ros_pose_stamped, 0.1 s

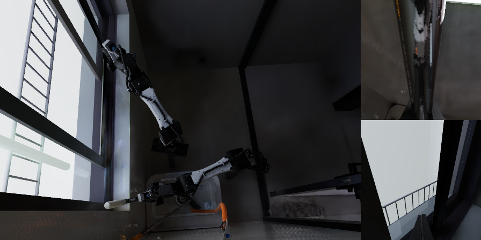R -265 -564 1149, -47 -88 2, -88 47 2, 0. L 311 -290 858, 37 -83 -41, -90 -43 6, 16. Camera 333 -103 2117, -33 -6 -94, -19 98 0
right_pose: {position: {x: -0.2652, y: -0.5642, z: 1.1486}, orientation: {x: 0.365, y: -0.598, z: 0.362, w: 0.615}}
right_gripper: {position: 0.0000}
left_pose: {position: {x: 0.3110, y: -0.2896, z: 0.8580}, orientation: {x: 0.718, y: -0.435, z: 0.446, w: 0.309}}
left_gripper: {position: 0.0163}

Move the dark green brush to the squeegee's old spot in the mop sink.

right_pose: {position: {x: -0.2264, y: -0.5515, z: 1.1418}, orientation: {x: 0.389, y: -0.601, z: 0.381, w: 0.585}}
left_pose: {position: {x: 0.3005, y: -0.2696, z: 0.8972}, orientation: {x: 0.703, y: -0.422, z: 0.471, w: 0.325}}
left_gripper: {position: 0.0000}
